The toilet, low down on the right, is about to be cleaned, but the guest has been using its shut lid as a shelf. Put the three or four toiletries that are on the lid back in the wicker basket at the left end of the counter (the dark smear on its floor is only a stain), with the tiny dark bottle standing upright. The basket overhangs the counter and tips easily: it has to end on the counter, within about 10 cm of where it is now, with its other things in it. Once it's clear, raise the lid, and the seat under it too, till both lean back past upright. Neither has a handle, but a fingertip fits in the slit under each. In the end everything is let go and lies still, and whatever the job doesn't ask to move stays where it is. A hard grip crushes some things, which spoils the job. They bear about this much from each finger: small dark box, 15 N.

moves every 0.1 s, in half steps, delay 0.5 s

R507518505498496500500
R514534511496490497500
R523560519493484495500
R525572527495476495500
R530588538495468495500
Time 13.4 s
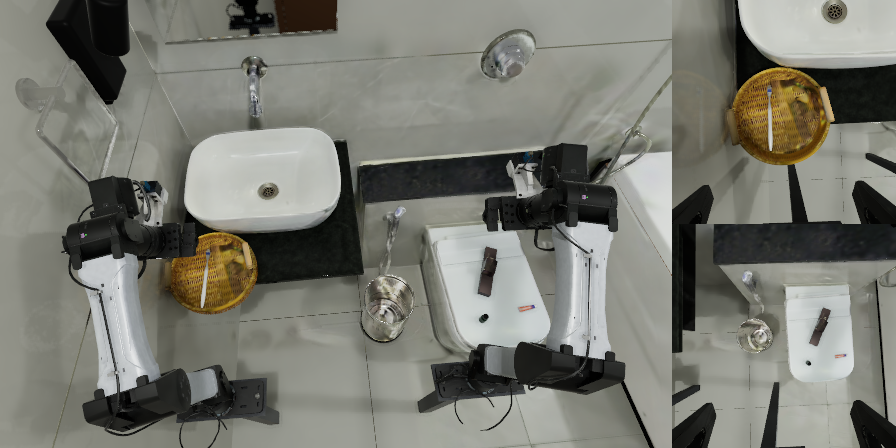C559 R589670356498588547600500505095 L410673344497590544600500507095

R534600547495464495500
R541614554493456493494
R546624559494452491494
R549632562494448489493
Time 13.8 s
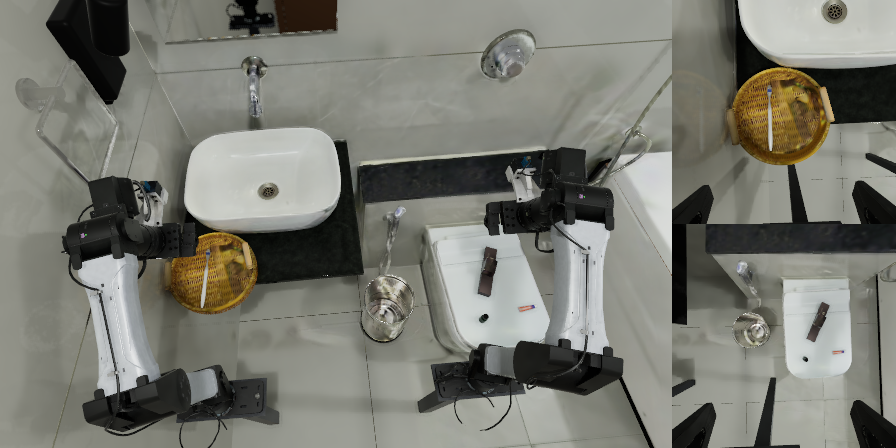C559 R593680357498591541600498509095 L410673344497590544600500507095

R551636562496446489500
R551638562496446489500
R553638563496446489500
R554640561494446491495
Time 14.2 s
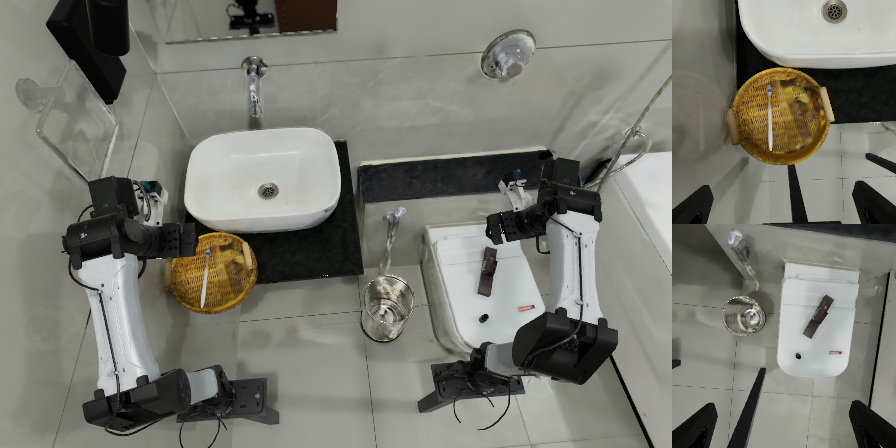C559 R599697362495594532597497523089 L410673344497590544600500507095

R556642557492446488495
R559640556492448488495
R564634561492448486500
R568632561495448485500
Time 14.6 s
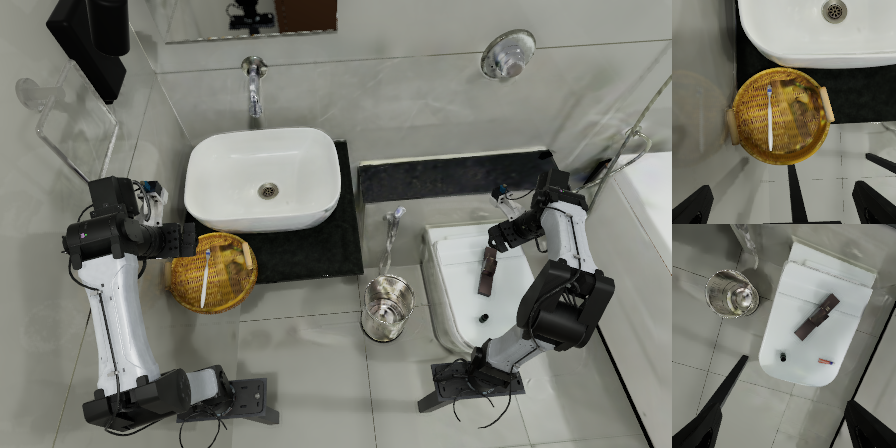C559 R609724371492597522588497548085 L410673344497590544600500507095

R567636557491448484500
R565640547488450486494
R561642542486450487494
R553638530486456489500
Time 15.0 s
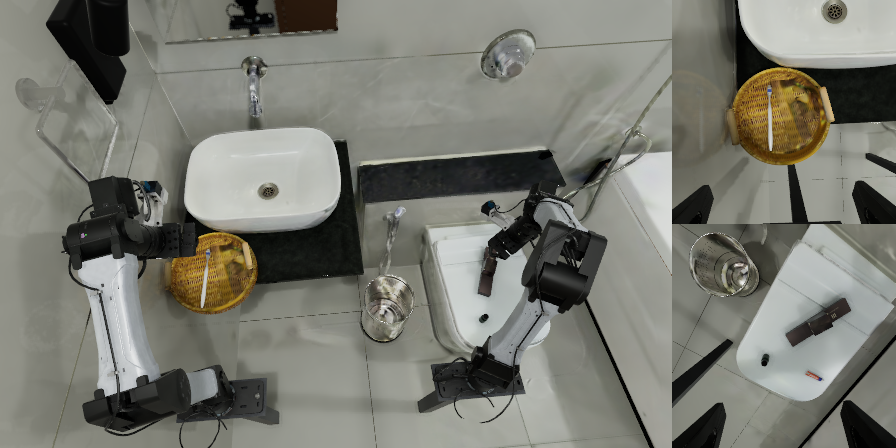C559 R616745377491599512576499565080 L410673344497590544600500507095

R545634523485462491500
R529624509487470494500
R520616502489478496500
R510600492492484499500
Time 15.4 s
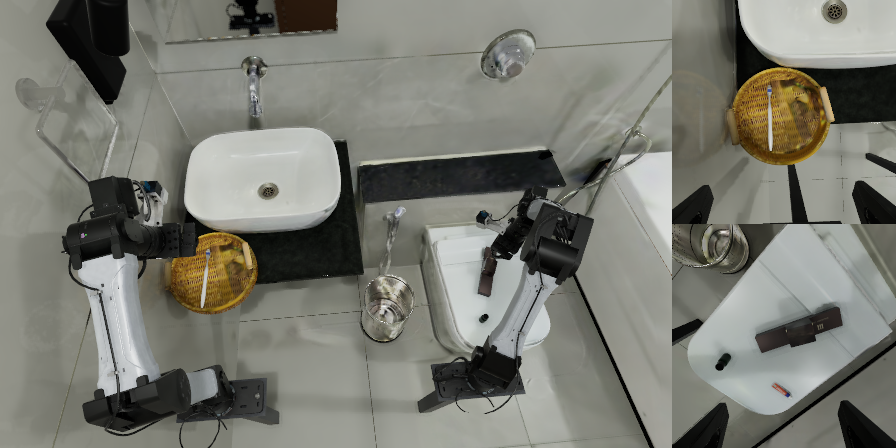C559 R627771388497600505557497582075 L410673344497590544600500507095

R506588491494490501500
R502568490496494501500
R501558492496496501500
R500538490
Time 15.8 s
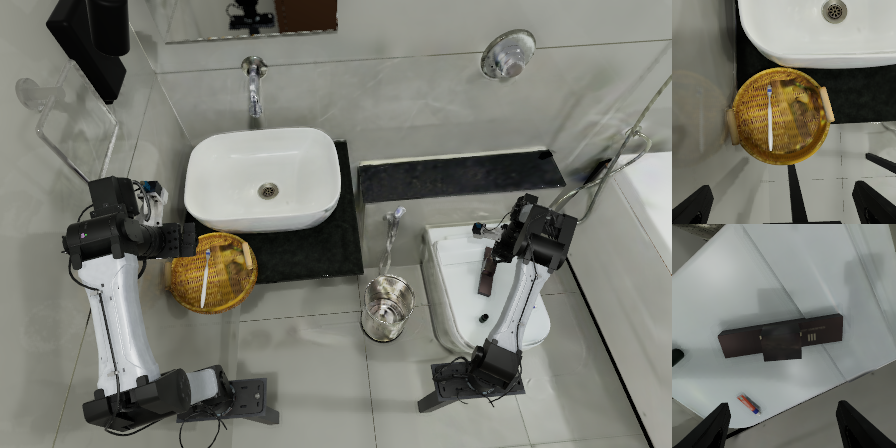C559 R633791392501600501545499589075 L410673344497590544600500507095

R498526487495498503500
R497516485493498503500
R495514485493498503500
R495514485493498505500
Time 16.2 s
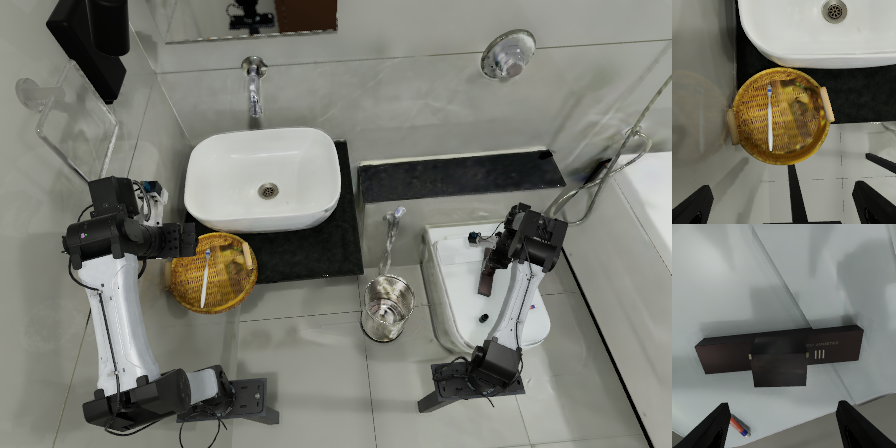C559 R633800392502600501543499590075 L410673344497590544600500507095

R493516482493498505500
R493514482493498505500
R491512480493498505500
R492506486495500503500
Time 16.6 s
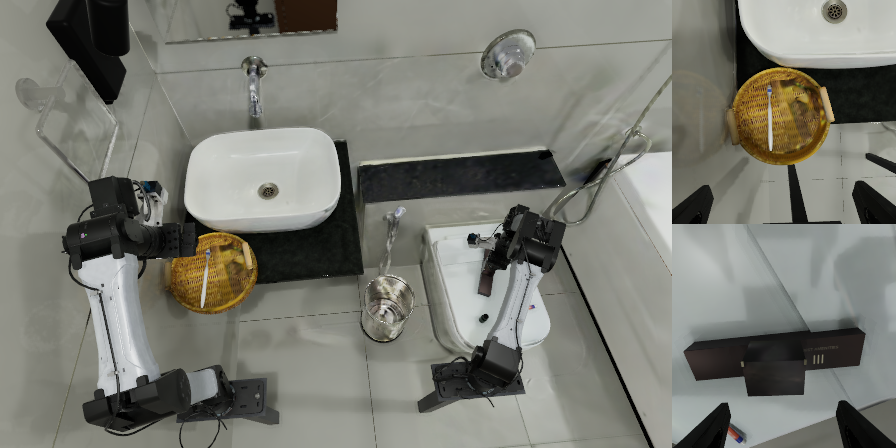C559 R634801393502600502543498590075 L410673344497590544600500507095

R495502493
R497500495
R496500497
R496500497
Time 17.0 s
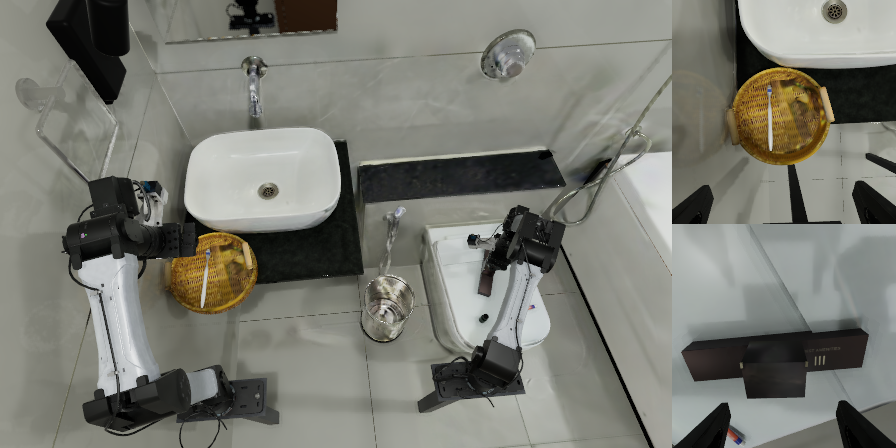C559 R634803392501600500542500591075 L410673344497590544600500507095

R496500497
R496500497
hold
R499498504
R501496504
R501496504
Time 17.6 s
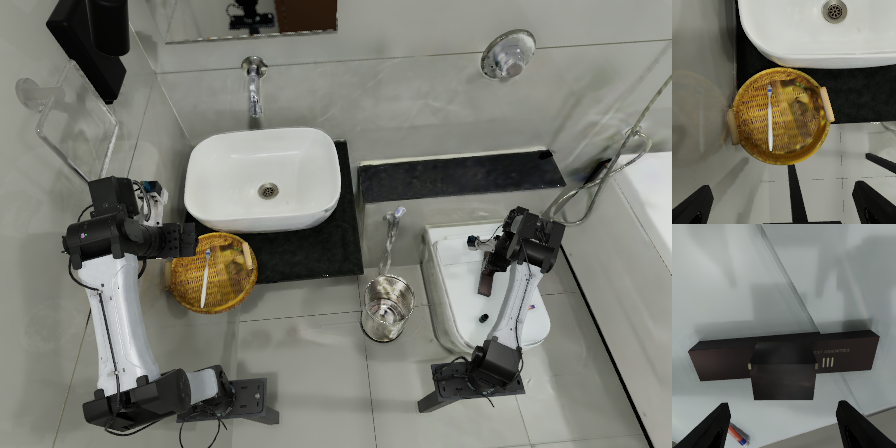C559 R633803390501600498542501591074 L410673344497590544600500507095

R501496504
R503514507502504500500
R504532509502506500500
R506550509502506500500
R503564505500506500500
R502560500500504500495
R503550505502504500495
R506528509504504499495
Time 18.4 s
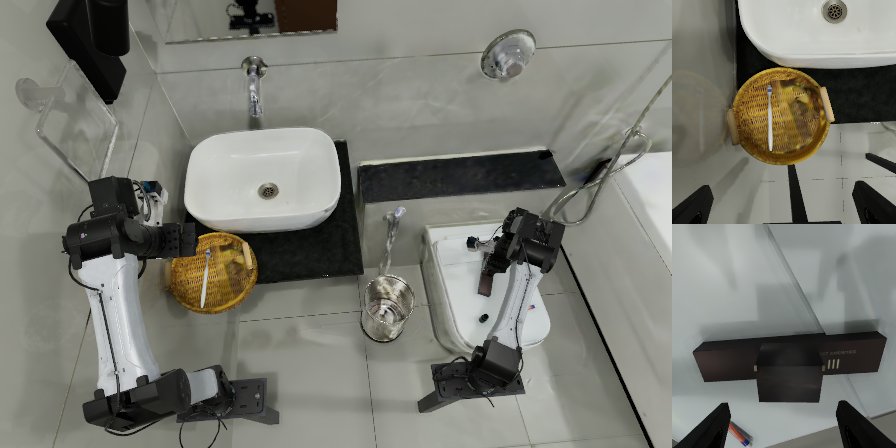C559 R633804390500600498542501591074 L410673344497590544600500507095

R510512514504504499495
R508504514504502499495
R506504511504502499495
R503506505502502500495
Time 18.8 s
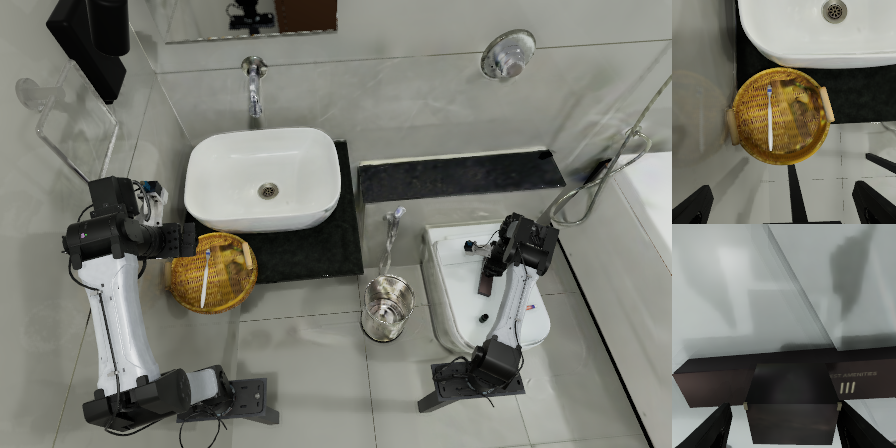C559 R632814389499600496544504590070 L410673344497590544600500507095

R502508502502502500495
R502508502502502500495
R502506502500502498495
R501502504500500498495
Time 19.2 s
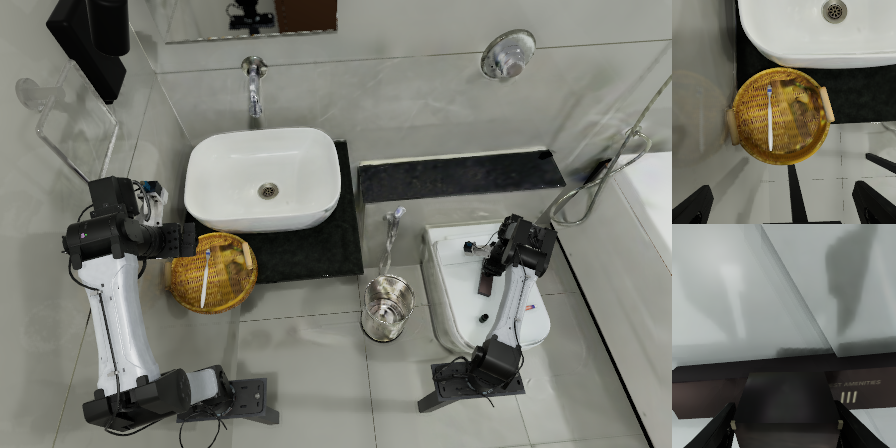C559 R633814391500600498544502590064 L410673344497590544600500507095

R503498505502500498495
R502496502500500498495
R502498500500500500495
R500478500500500500495
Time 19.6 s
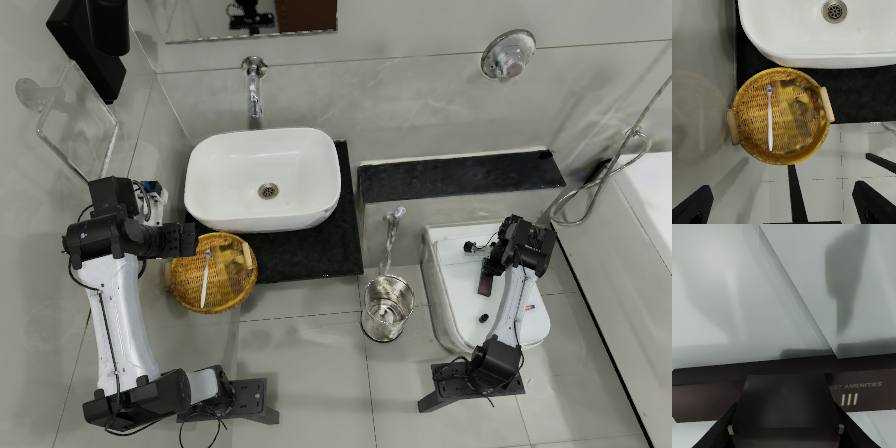C559 R633815390500600498545502589057 L410673344497590544600500507095

R500460500500500500495
R500430500500500500495
R503400507500500498495
R505366515505498497495
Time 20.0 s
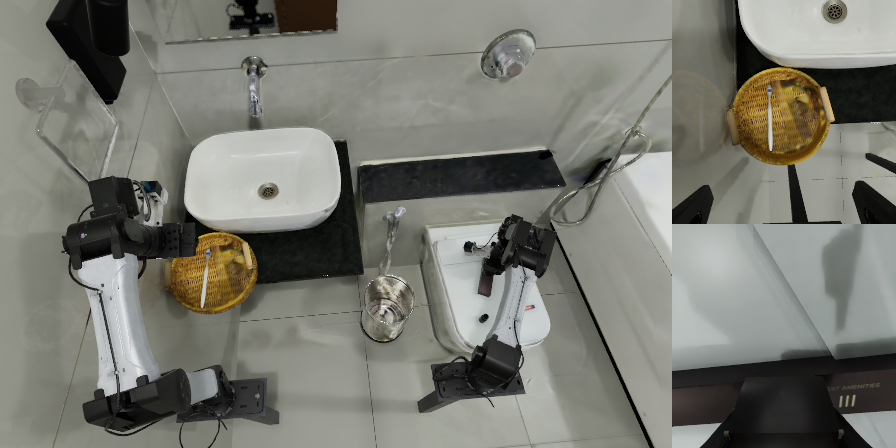C559 R633815391500600499545501589049 L410673344497590544600500507095

R504348521507498497495
R482340511505496497508
R461346501502494498500
R426356482500492500500
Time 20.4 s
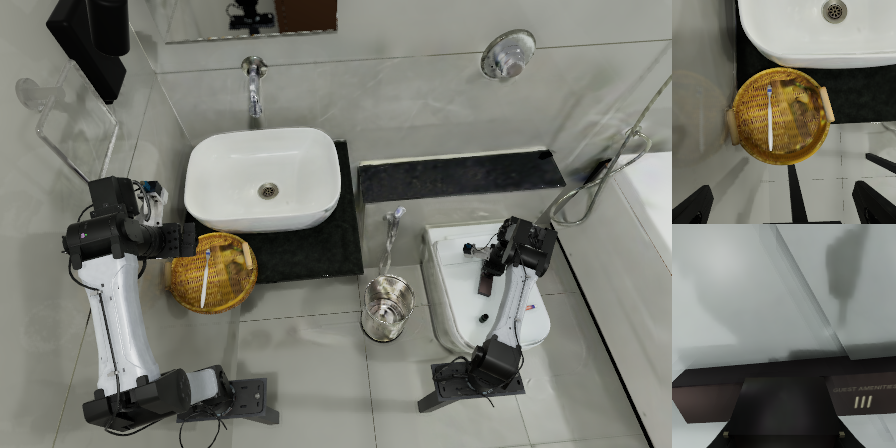C559 R632813388498600495545505589046 L410673344497590544600500507095

R400364477500488500500
R383368472500486500500
R383368472502488498500
R385368473502490498500
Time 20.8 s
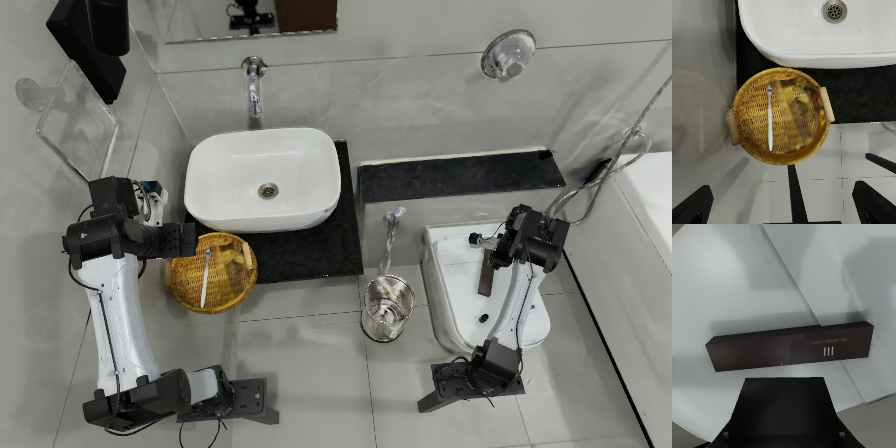C559 R632793389500600499545501589046 L410673344497590544600500507095

R388368469502490498500
R387372465502490498500
R386374456500492500500
R383378452498492500500
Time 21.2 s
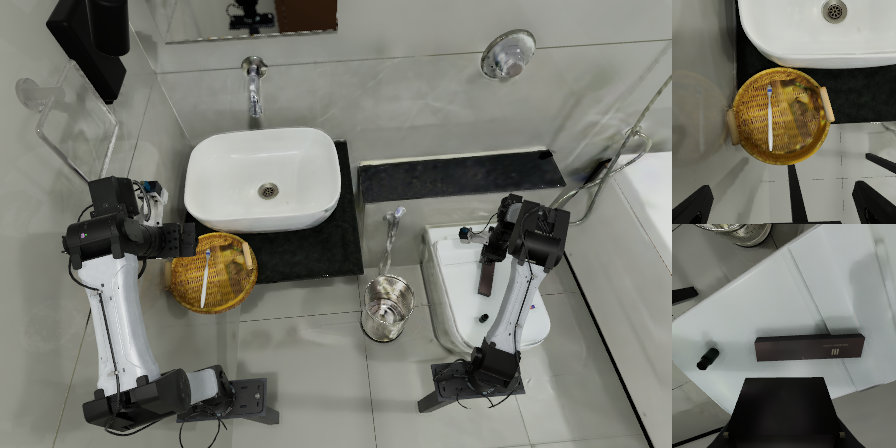C559 R614775384500600497538503593046 L410673344497590544600500507095

R381382449498492500500
R376390446496492499500
R374396444494494499500
R370406445494494499500
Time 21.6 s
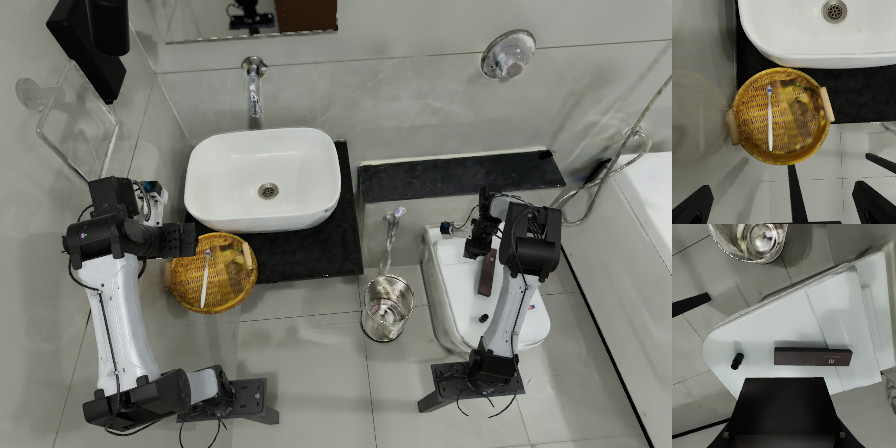C559 R595756381500600500530500595046 L410673344497590544600500507095

R368408455496496499500
R363416462500496500500
R360424468500498498500
R357442469500500500500
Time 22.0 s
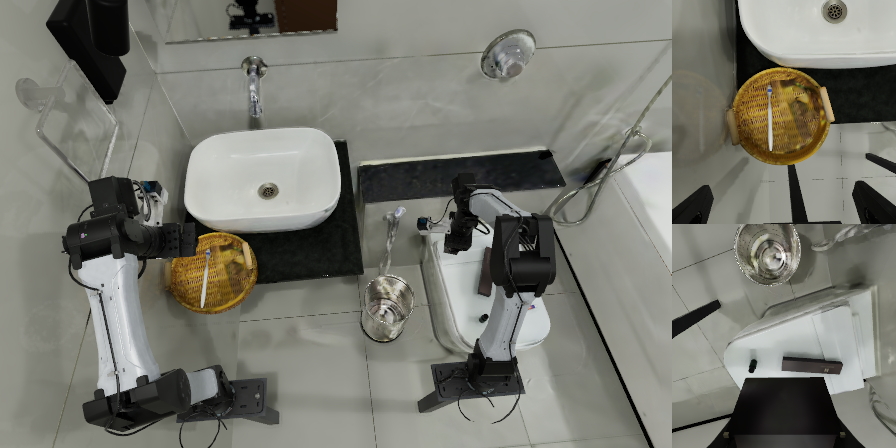C559 R574741376500600500522500597046 L410673344497590544600500507095

R354458475500500498500
R356490477496502497500
R357510480493502495500
R365514483495502495500
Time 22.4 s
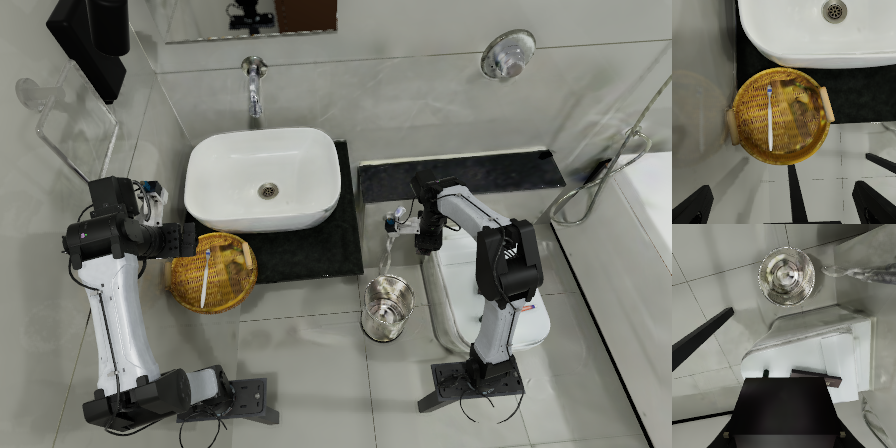C559 R547729371500600500514500599046 L410673344497590544600500507095

R372508486497502495500
R392514488496502497500
R408522489496502497500
R447542488497502495500
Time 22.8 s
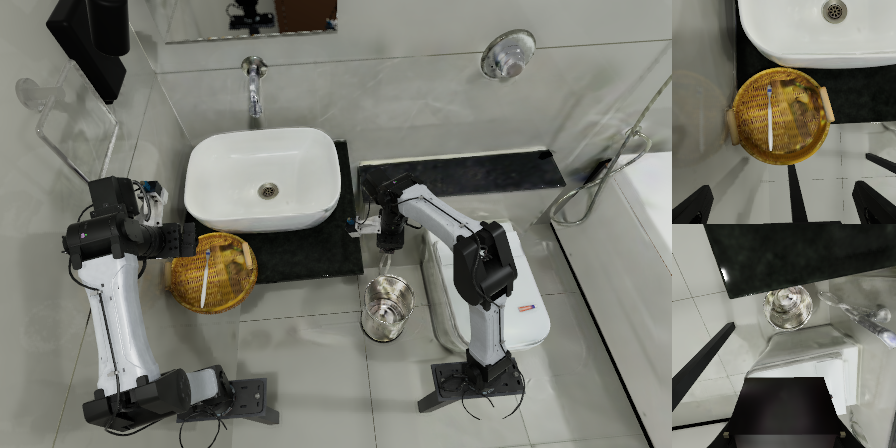C559 R521727370500600501510499599046 L410673344497590544600500507095

R472556487497502495500
R492558490
R494558497
R494550501
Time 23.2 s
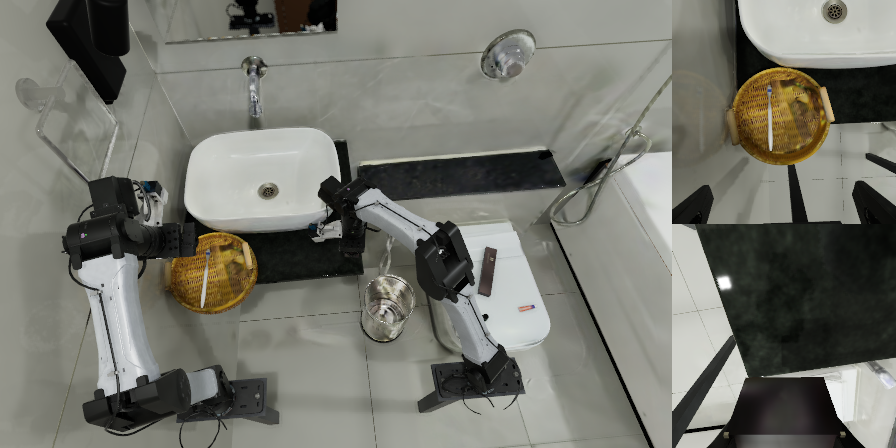C559 R502730370499600501508499600046 L410673344497590544600500507095

R491540502
R491524502
R494512501
R496506499502500500538
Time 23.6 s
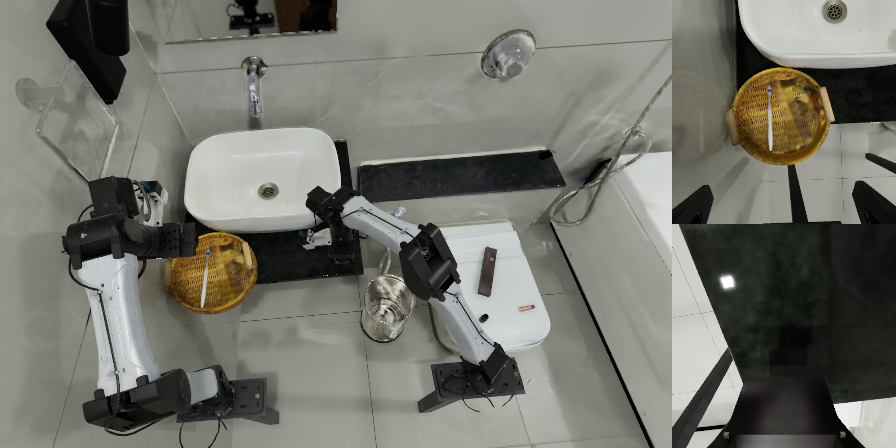C559 R500739368502600498510502600046 L410673344497590544600500507095

R496504497502500500538
R498504498500498500521
R499504496
R499502496
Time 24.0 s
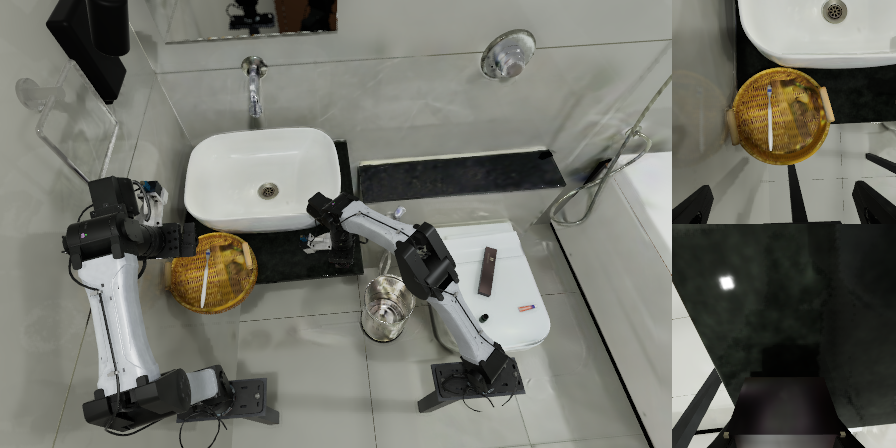C559 R499743368501600499510501600054 L410673344497590544600500507095

R499502496
hold
hold
hold
